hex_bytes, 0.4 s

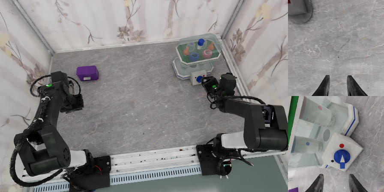R 313 789 498, -19 54 82, 55 75 -37, 42. L -345 766 340, -4 99 16, 97 0 26, 28. Camera 872, -2 89 47, 100 2 0

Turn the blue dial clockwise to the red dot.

8058067FD8048027F9913800800800800800800B68
